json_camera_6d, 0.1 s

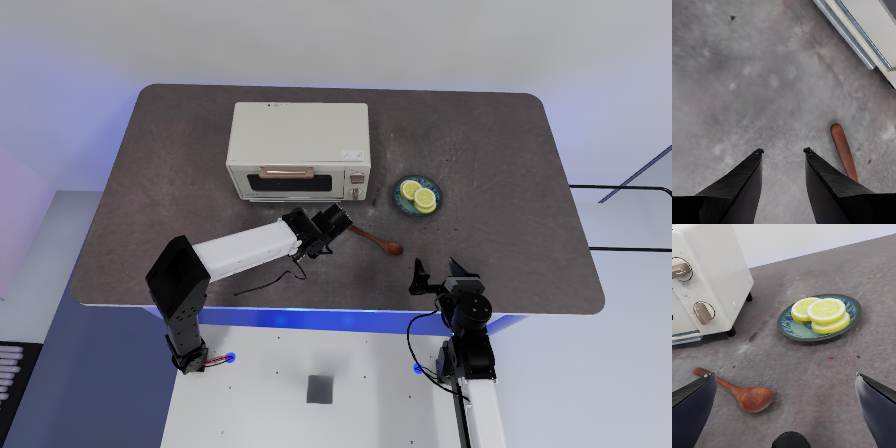R 238 92 891, -19 -74 65, 95 4 31, 88. L -33 31 961, 8 -1 100, 70 -71 -7, 27. Camera 945, 2 -46 -89
{"right": {"position": [0.238, 0.092, 0.891], "rotation": [0.253, -0.674, -0.694, 0.950, 0.035, 0.312], "gripper": 0.088}, "left": {"position": [-0.033, 0.031, 0.961], "rotation": [-0.707, -0.706, 0.045, 0.703, -0.708, -0.065], "gripper": 0.027}}

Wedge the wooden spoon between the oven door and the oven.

{"right": {"position": [0.238, 0.092, 0.891], "rotation": [0.253, -0.674, -0.694, 0.950, 0.035, 0.312], "gripper": 0.088}, "left": {"position": [0.033, 0.024, 0.976], "rotation": [-0.812, -0.533, 0.240, 0.567, -0.817, 0.102], "gripper": 0.026}}
